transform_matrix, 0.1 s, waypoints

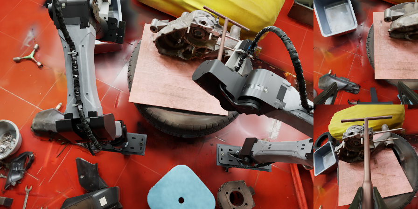R 207 -64 522, 81 2 -59, -22 -92 -33, 18. L 279 290 534, 50 -1 -87, -1 -100 0, 93. Camera -142 80 1066, 36 4 -93, 12 -99 0
right matrix: 0.546 -0.220 0.809 0.207 -0.397 -0.918 0.018 -0.064 0.738 -0.331 -0.588 0.522; gripper: 0.018
left matrix: 0.868 -0.014 0.496 0.279 -0.011 -1.000 -0.010 0.290 0.496 0.003 -0.868 0.534; gripper: 0.093

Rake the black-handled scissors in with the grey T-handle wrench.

right matrix: 0.632 -0.158 0.759 0.183 -0.314 -0.947 0.064 -0.027 0.709 -0.278 -0.648 0.472; gripper: 0.006
left matrix: 0.868 -0.014 0.496 0.279 -0.011 -1.000 -0.010 0.289 0.496 0.003 -0.868 0.534
